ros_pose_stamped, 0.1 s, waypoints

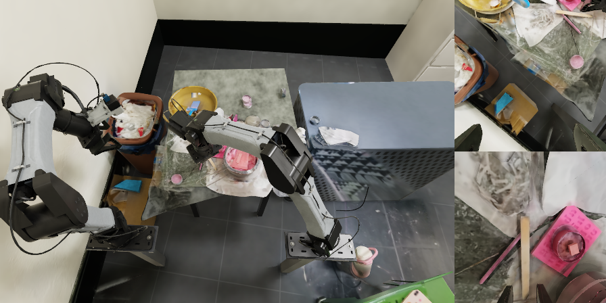R 282 60 60, 29 -2 -96, 54 -83 18, 22. L 240 328 214, 30 -39 -87, -78 -63 1, 84. Camera -166 -30 821, 52 2 -86, 4 -100 0
right_pose: {position: {x: 0.2822, y: 0.0600, z: 0.0604}, orientation: {x: 0.945, y: 0.291, z: 0.139, w: 0.052}}
right_gripper: {position: 0.0219}
left_pose: {position: {x: 0.2402, y: 0.3283, z: 0.2140}, orientation: {x: 0.873, y: -0.417, z: 0.226, w: 0.113}}
left_gripper: {position: 0.0841}

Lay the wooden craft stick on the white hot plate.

right_pose: {position: {x: 0.2833, y: 0.0574, z: 0.0432}, orientation: {x: 0.945, y: 0.294, z: 0.124, w: 0.065}}
right_gripper: {position: 0.0216}
left_pose: {position: {x: 0.2402, y: 0.3285, z: 0.2138}, orientation: {x: 0.873, y: -0.418, z: 0.228, w: 0.110}}
left_gripper: {position: 0.0842}
